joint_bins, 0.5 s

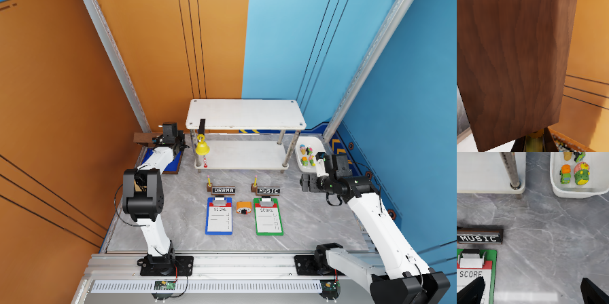R joints 7 58 60 -56 4 6, 264 -283 203, 57 -1 -82, 0 -100 1, 92. L joints 1 107 80 -5 0 -89, 548 308 178, 85 1 -53, 53 -1 85, 16. Camera -143 75 863, 65 -1 -76, -1 -100 1

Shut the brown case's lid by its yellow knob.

128 128 128 128 128 128 249 129 101 65 164 129 129 28
